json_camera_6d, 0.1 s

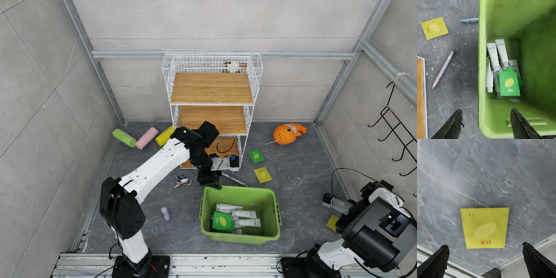R 534 331 818, 1 64 77, 70 -55 45, 86. L 37 150 752, 49 65 58, -8 70 -71, 55. Camera 883, 0 -65 -76
{"right": {"position": [0.534, 0.331, 0.818], "rotation": [-0.714, -0.535, 0.452, 0.700, -0.550, 0.455], "gripper": 0.086}, "left": {"position": [0.037, 0.150, 0.752], "rotation": [0.868, -0.301, -0.396, -0.083, 0.697, -0.712], "gripper": 0.055}}

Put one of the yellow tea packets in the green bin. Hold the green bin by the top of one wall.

{"right": {"position": [0.533, 0.345, 0.839], "rotation": [-0.726, -0.525, 0.444, 0.687, -0.570, 0.450], "gripper": 0.087}, "left": {"position": [0.045, 0.159, 0.765], "rotation": [0.863, -0.307, -0.401, -0.077, 0.705, -0.705], "gripper": 0.054}}
